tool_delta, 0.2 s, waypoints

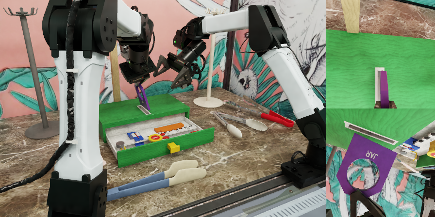R 6 229 814, -68 60 -42, 64 23 -73, 93. L -87 230 788, -11 75 65, 87 -24 43, 8. Camera 410, 0 38 92, 100 0 0

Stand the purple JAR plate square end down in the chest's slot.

R500500500501500499501 L497497508500500500492
